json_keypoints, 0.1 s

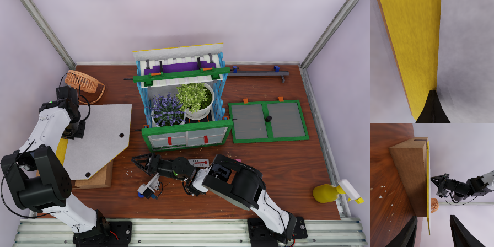R 229 190 88, 25 97 1, -1 -1 100, 51. L 338 463 86, 0 48 -88, 1 -88 -48, 0. Camera 9 11 875, 42 0 -91, -2 -100 -1
{"right": {"points": [199.8, 73.6, 86.4, 229.6, 190.2, 52.1, 228.9, 189.6, 123.4]}, "left": {"points": [337.6, 405.2, 191.2, 337.8, 454.2, 81.1, 337.6, 471.7, 90.8]}}

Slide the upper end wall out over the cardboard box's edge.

{"right": {"points": [200.0, 73.5, 86.5, 229.9, 190.1, 51.8, 229.1, 189.5, 124.0]}, "left": {"points": [332.5, 401.5, 194.5, 332.0, 446.2, 82.7, 331.6, 464.1, 91.6]}}
